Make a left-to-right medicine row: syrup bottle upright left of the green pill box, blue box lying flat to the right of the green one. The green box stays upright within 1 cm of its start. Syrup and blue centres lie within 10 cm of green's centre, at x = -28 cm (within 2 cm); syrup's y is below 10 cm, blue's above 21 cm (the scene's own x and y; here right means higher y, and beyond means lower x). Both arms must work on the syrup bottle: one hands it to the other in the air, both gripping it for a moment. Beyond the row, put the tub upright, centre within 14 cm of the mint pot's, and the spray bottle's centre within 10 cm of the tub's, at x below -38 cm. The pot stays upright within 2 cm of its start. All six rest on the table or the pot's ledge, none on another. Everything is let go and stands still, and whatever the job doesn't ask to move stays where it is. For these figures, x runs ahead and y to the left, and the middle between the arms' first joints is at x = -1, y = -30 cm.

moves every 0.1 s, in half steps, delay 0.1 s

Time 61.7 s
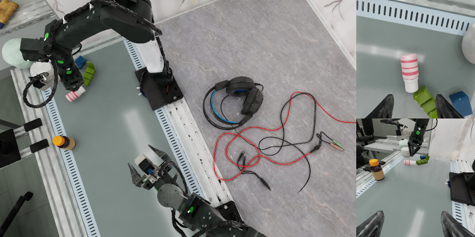C576 R463684269431525568570500571081 L393702337475596491442493581056

L497476483491486511500
L497476483491492509500
L497478483491494509500
L496478485491496509500
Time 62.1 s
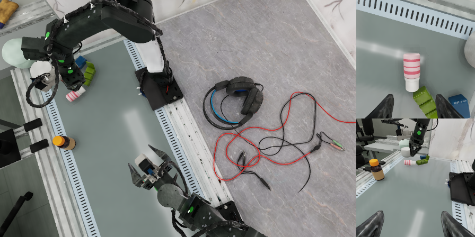C576 R463684269431525568570500571081 L393702337475596489437493578056

L497480488492498508500
L498488490496498505500
L500496496
hold
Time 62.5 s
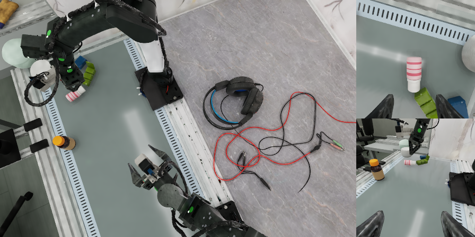C576 R463684269431525568570500571081 L393699335471595485437493577056

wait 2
L495510498
L491518496
L485540494
L484562493
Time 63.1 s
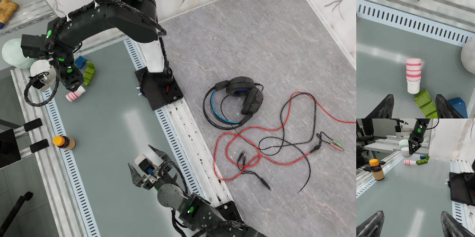C576 R463684269431525568570500571081 L392700335470594485437492577056

L485582489501502494500
L482586486501502494500
L482574487
L481560489
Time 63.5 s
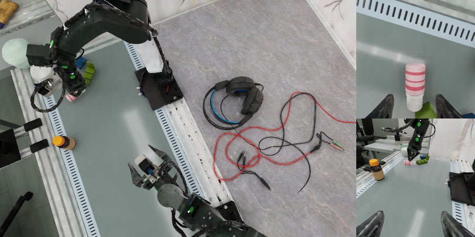C576 R463684269431525568570500571081 L391710333473595484435494576056

L485546494501504498500
L491536496
L496528498502504495500
L500522500502504495500
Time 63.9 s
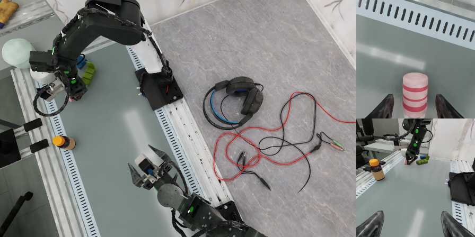C576 R463684269431525568570500571081 L389715332472595484435494576056

L502520501502504495500
L501520503502504495500
L502520501503504493500
L504520502503504493500
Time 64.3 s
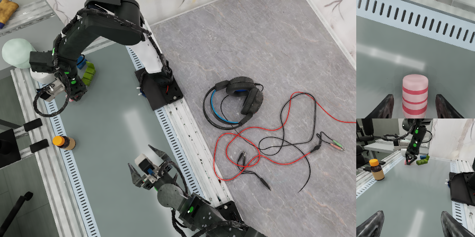C576 R463684269431525568570500571081 L389716331472594484435493576056

L503516503502504495500
L498506504
L498500504
hold
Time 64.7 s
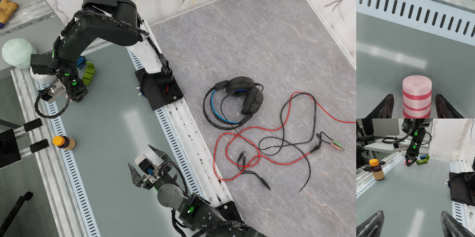C576 R463684269431525568570500571081 L390718331474595485436495577056

hold
hold
hold
L498500499500498500463
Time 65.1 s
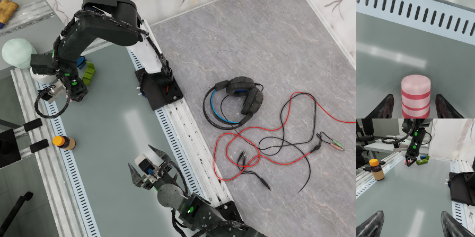C576 R463684269431525568570500571081 L390718332474595485437494577056

L498500499500498500464
L498500499500498500480
L498498499500498500489
L498498499500500500489
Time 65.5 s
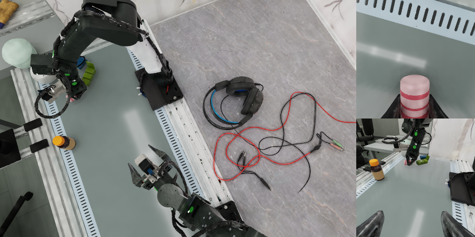C576 R463684269431525568570500571081 L390718332474595485437494577032

L498498499500500500489
L501494498
L504490495499502497490
L501478494500506496490
L497466492502512496490
L483458499501526498490
L475458507500540500490
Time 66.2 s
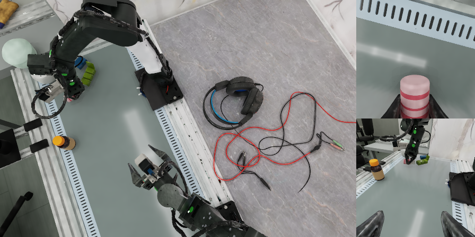C576 R463684269431525568570500571081 L388716331475596486438495579032

L461468520501560503490
L449480526501572503490
L445492530500580500490
L442502533500586500490
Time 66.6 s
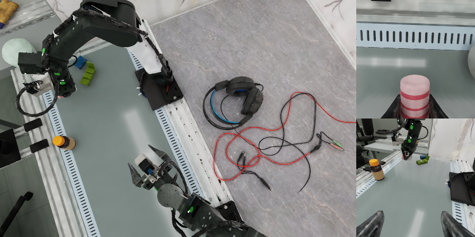C576 R463684269431525568570500571081 L383712333471596494460494592032

L445506530500580500490
L448506527501572503490
L459510519500554504490
L471516516500540504490
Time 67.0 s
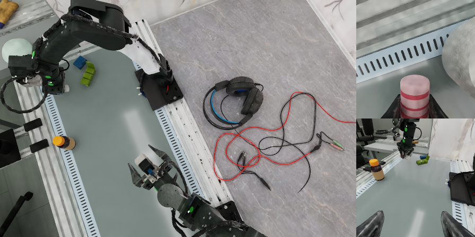C576 R463684269431525568570500571081 L375714337472596505494494600032

L483518508500524504490
L485516504500514504490
L487508501499508506490
L491504500500504504490
